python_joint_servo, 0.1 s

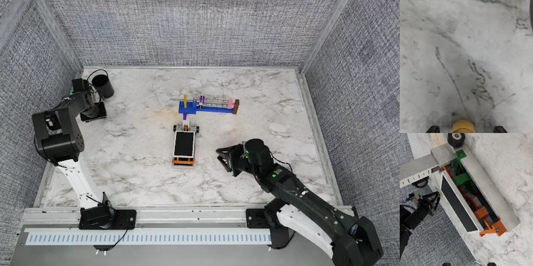R joints 34 47 21 -7 -16 99, 208 -105 125, 51 68 -52, -55 -21 -81, 27. L joints 15 119 80 -31 -1 -1, 447 423 16, 35 10 -93, 28 -96 0, 41. Camera -144 -15 923, 48 -2 -87, -1 -100 2
right.servo_j([0.602, 0.816, 0.361, -0.115, -0.283, 1.721])
right.gripper.move(0.027)
left.servo_j([0.262, 2.071, 1.401, -0.535, -0.013, -0.022])
left.gripper.move(0.041)

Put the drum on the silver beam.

right.gripper.move(0.028)
left.servo_j([0.267, 2.069, 1.394, -0.529, -0.013, -0.022])
left.gripper.move(0.040)
